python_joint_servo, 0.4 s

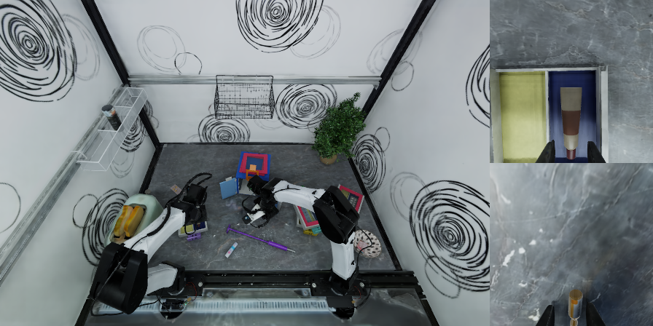R joints 43 116 80 -49 0 -81, 282 -37 19, 8 5 -100, 83 55 9, 27. L joints -18 72 40 -40 -10 -30, 254 262 63, 32 10 -94, 26 -97 -1, 25. Camera -126 52 888, 64 0 -77, 0 -100 1
right.servo_j([0.744, 2.022, 1.391, -0.858, 0.001, -1.408])
right.gripper.move(0.027)
left.servo_j([-0.310, 1.249, 0.692, -0.703, -0.173, -0.516])
left.gripper.move(0.025)

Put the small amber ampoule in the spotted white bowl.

right.servo_j([0.743, 2.028, 1.384, -0.831, 0.004, -1.383])
right.gripper.move(0.026)
left.gripper.move(0.024)
